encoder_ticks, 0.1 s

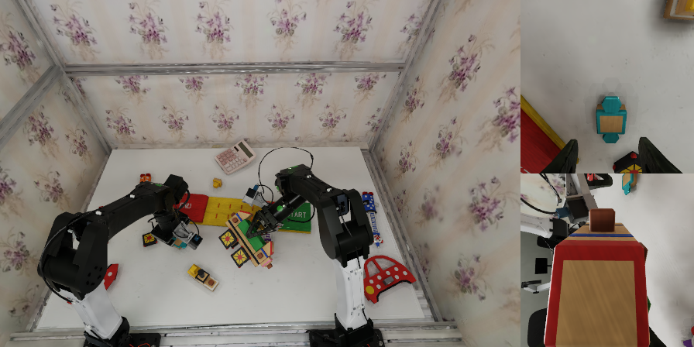R joints 19 122 91 -81 -61 -38, 273 -49 124, -46 76 -46, 43 -26 -86, 52. L joints -19 104 71 -57 0 100, 307 202 47, 1 0 -100, -87 50 -1, 56. Camera -126 -59 878, 65 -2 -76, -2 -100 1
2269,3437,3084,1125,1355,1614,52,1835,3232,2853,1404,2044,3189,56

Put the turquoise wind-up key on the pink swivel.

2269,3437,3084,1125,1355,1614,11,1834,3232,2854,1393,2046,3188,56
